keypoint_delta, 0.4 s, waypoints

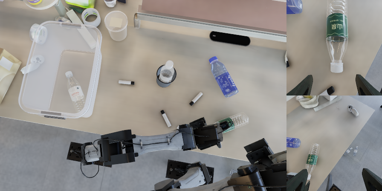R 409 737 -21, 62 72 29, 47 -5 -88, 92. L 274 970 78, 52 83 20, 36 -1 -93, 73. Camera 1064, 0 97 24, 100 0 0

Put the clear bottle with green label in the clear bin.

R500500500500500500500500501 L514557498501497487504500498
